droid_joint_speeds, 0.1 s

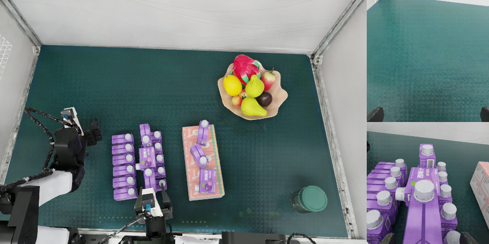R joints 89 109 51 8 72 47, 167 65 88, 96 18 -24, 19 -98 5, 57. L joints -1 91 23 40 -12 -7, 385 328 65, 87 19 -46, 22 -97 2, 92. Camera 40 -20 907, 39 0 -92, 3 -100 2

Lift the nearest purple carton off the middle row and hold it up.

[0.02, -0.02, -0.04, 0.06, 0.01, -0.06, 0.45, 0.00, 0.00, 0.00, 0.00, 0.00, 0.00, 0.00]
